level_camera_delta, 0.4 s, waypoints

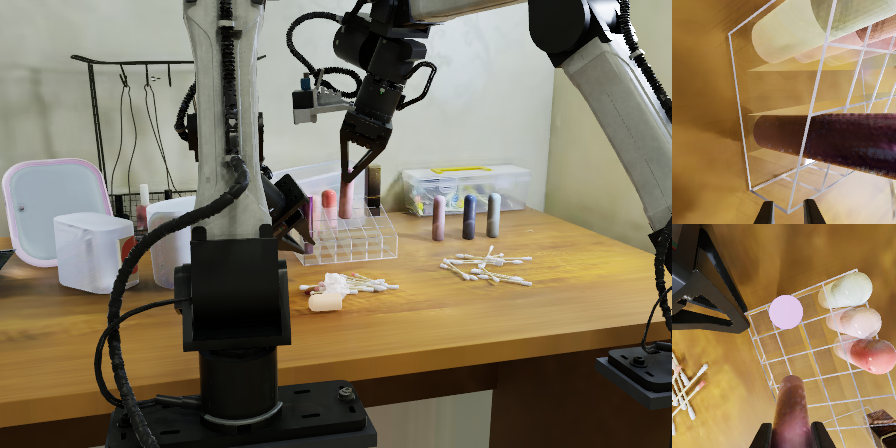R 18 161 934, -36 93 7, 6 -5 100, 20. L -47 255 894, 51 68 53, 76 -64 10, 15. Camera 292, 0 25 97, 100 0 0

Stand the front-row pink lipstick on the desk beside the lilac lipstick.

R587500536494509493496 L500500500500500500498
